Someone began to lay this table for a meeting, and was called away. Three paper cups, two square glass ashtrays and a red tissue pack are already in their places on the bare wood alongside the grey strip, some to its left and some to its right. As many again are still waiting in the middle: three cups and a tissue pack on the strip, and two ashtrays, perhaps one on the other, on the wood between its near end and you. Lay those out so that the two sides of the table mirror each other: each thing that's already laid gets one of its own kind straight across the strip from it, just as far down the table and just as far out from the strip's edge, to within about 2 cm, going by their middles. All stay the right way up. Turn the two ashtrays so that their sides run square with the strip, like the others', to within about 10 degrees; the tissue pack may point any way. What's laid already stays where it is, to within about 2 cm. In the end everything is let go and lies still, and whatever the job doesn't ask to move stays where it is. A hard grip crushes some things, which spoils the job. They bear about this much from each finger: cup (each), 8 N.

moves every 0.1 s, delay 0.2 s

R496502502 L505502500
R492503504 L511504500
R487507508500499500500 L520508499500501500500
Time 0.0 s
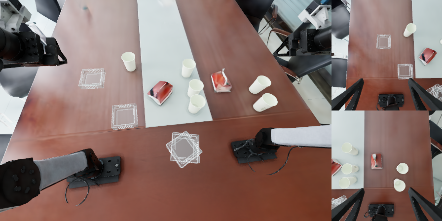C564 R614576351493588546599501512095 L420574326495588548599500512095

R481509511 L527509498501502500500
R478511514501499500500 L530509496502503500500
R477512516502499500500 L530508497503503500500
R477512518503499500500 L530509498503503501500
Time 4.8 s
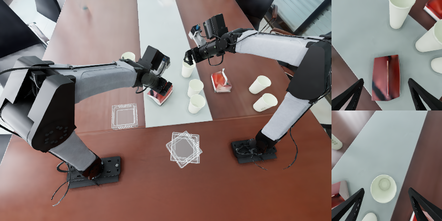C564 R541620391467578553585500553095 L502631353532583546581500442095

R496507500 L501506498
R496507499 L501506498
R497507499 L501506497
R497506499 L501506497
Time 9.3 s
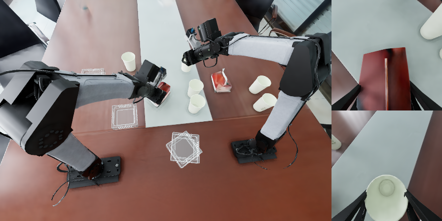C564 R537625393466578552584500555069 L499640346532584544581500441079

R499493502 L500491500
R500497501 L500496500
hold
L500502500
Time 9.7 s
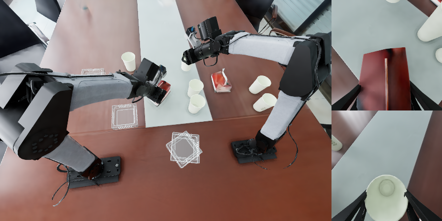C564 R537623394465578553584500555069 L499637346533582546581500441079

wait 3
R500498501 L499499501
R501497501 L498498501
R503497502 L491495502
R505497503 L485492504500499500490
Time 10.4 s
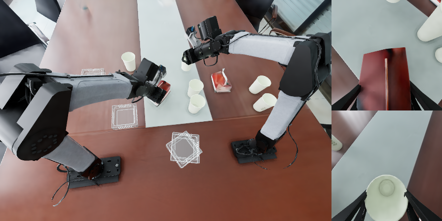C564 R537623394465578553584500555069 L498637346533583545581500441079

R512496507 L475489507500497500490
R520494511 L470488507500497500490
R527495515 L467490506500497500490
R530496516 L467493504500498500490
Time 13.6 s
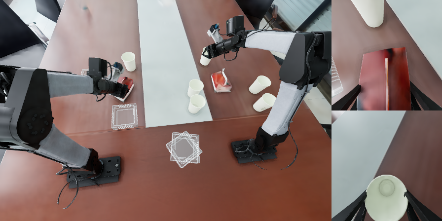C564 R570631415467577555586500552069 L450646356520583552593501462079

R502509497 L502505501
R501505498 L502504500
L501503500
hold
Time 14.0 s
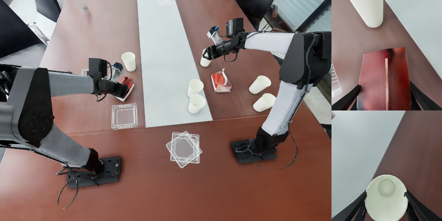C564 R571633414467577554585500552069 L450647356521583552592501461079

hold
hold
hold
R500499500500500500519 L500500500499500500517
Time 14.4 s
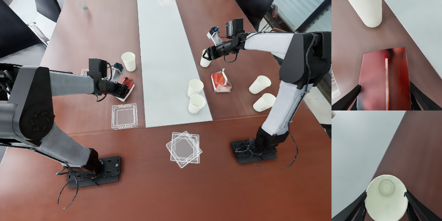C564 R571633414466577554585500553069 L451647356522583552592500461078

R500499500500500500519 L500500500499500500517
R502491496500500500511 L500500500500500500512
R505482493
R508470487
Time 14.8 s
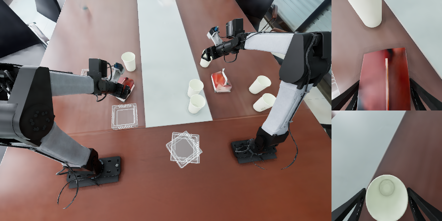C564 R571633414466577554585500553087 L451647356522583552592500461093

R511456482
R509451482
R507451480
R505459477
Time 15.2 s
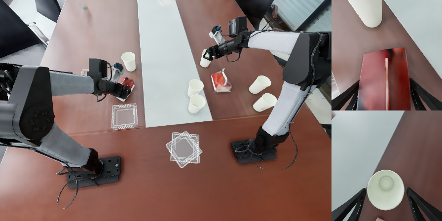C564 R573627411467578554585501552087 L451647356522583552592500461093

R501471469499499499500
R497478463498498499500
R493485459498496498500
R490487460498495498500
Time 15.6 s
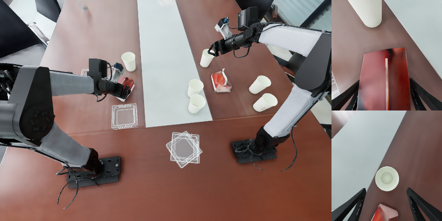C564 R575618404466577554585500552087 L451647356522583552592500461094

R487488459498493498500
R486488460498492498500
R487489459498492497500
R487490459498492497500
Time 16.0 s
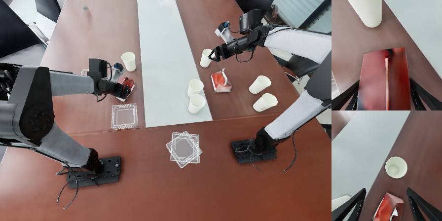C564 R572617393465580549582501557087 L451647356522583552592500461094

R486492458498491497500
R487493458498492497500
R488494458498492497500
R488494458498492497500
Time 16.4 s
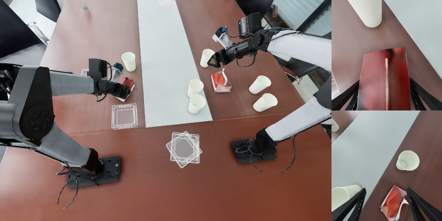C564 R568617382463582544577501564087 L451647356522583552592500461094

R489495459498492497500
R490495460498492497500
R490496460498492496500 L500490500
R490497459498493496500 L500481500
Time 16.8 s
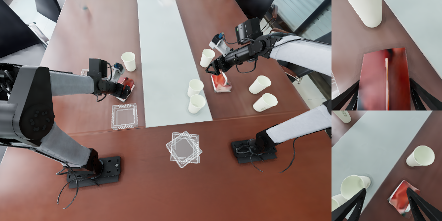C564 R563617370460583538571501570087 L451647356522583552592500461094

R491497461499493496500 L500466500
R493498463499494496500 L500451502
R496497471499496497500 L500450503
R496498470499496496460 L503459498
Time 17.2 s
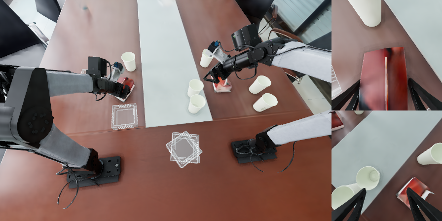C564 R559618359459585533564501577087 L451642356522583551592500461094

R495498467498496496460 L505471493
R493499462498495496468 L514479489496500501500
R493499460498495496489 L522479490
R493500461498495496494 L531479490
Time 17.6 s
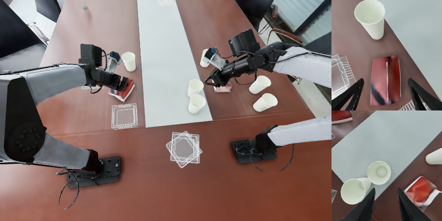C564 R555618350459587529558500581043 L451632356522583552592500460094

R494500461498495495500 L533480490499498501500
R494500462498496495500 L532481491499497501500
R495501462498496495500 L531481492500496501500
R496501462498496495500 L530482492500496501500
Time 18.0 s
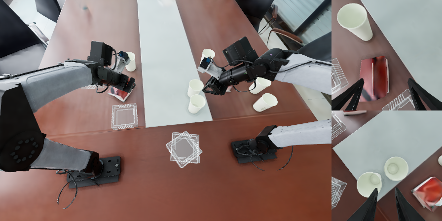C564 R551619338459588524550500586038 L463629353524584548590499456094

R496501462498497495500 L530483492500495501500
R496501463498497495500 L530483493501495501500
R496501463498497495500 L531484493501495501500
R496502462499496495500 L533486492500495501500
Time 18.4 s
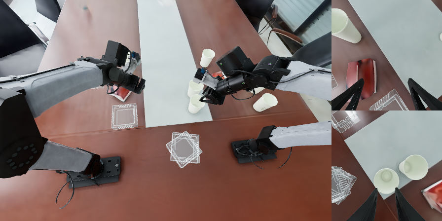C564 R546620326460590518542501591038 L475626350524585546589499455094

R496502459499496495500 L535487491499495501500
R495502457499496495500 L538490491498495501500
R499500468500498496500 L527495493498495502500
R499501470500498495500 L526497492498495502500
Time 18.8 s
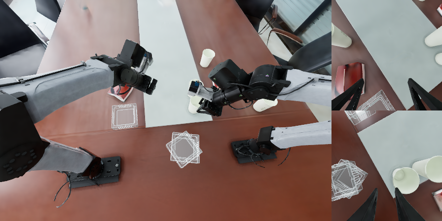C564 R542622313462592512533501594038 L488622347525585546589499454094

R498502468500498495500 L528496492498495503500
R495503462500496494500 L535494492499495503500
R496503469500497495500 L530495493499496502500
R495502472500498494500 L528496492499495502500
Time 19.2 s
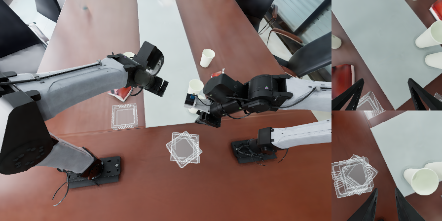C564 R539623301464593508525501597038 L500622344525586544589498454094

R492499471501498495500 L528496492498495503500
R488498465501496495500 L535494492499495503500
R491497471501497497500 L529495491499496503500
R493497476501499497500 L524497491499496503500
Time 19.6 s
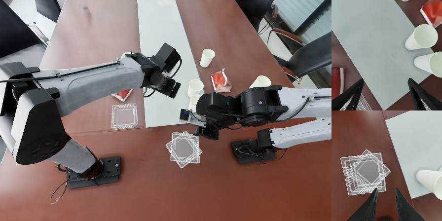C564 R536625289469595504518502598038 L512621341524587542588498453094

R493498477502499497500 L521498492499495503500
R490498474502498497500 L526497493499496503500
R490498471502497497500 L530496491499496503500
R492498477502498498500 L531497489499497503500
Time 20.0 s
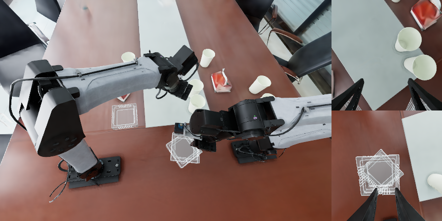C564 R533627280472596501512502599038 L522620338524588541588497453094

R494497481502500498500 L529498490499497504500
R495497485503501499500 L527500491499496504500
R495496486503502499500 L525501491499496505500
R495497486503502499500 L520502491500496505500
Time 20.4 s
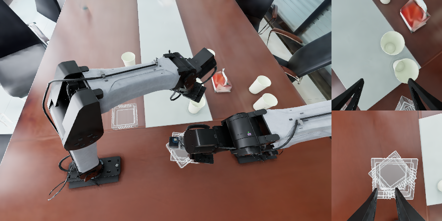C564 R530628272474597500507502600038 L534619335525589539588497452094

R494497487502502500500 L515503492500496504500
R495499489502502500500 L511504494500496504500
R495499491503503500500 L510504496501496504500
R495497494503503501500 L506503498501497504500
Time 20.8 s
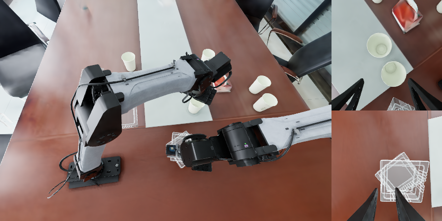C564 R529630267476597499506502600038 L542619333524590537588497452094

R495495497503503502500 L504504497501497503500
R496493501502502502500 L503505497501497503500
R496493502502502502500 L504505498502497503500
R497493502503502502500 L505505498502498503500
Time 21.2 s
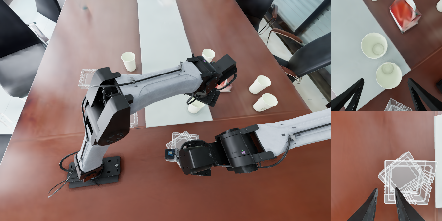C564 R528631265476597500507502600038 L545621332523590537588497453094

R498493501503502502500 L504506498502498503500
R498494501 L502506499502497503500
R500495501 L501506500502497502500
R501497502 L501504501502497502500
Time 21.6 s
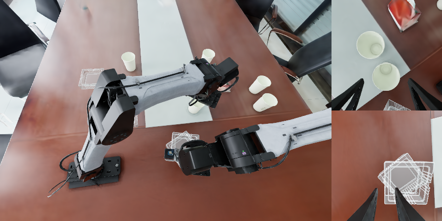C564 R527630265474597502508501600038 L547622331522590536588497453094

R502498501 L500502501502498502500
R502499500 L500502501503498502500
L500501501503498502500
L500501501503498502500
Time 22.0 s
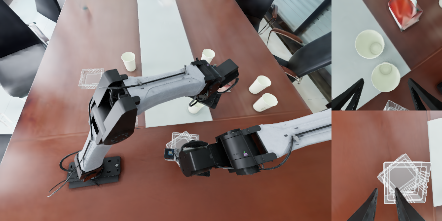C564 R527629265475597503509499600038 L547623331522591536588498453094

L500501501503498502500
L501501501502498501500
hold
hold
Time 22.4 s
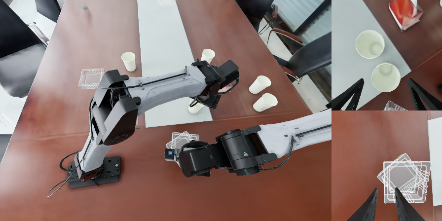C564 R528629265475597503509499600038 L547624331520590538589500454094

L500498501
hold
hold
hold
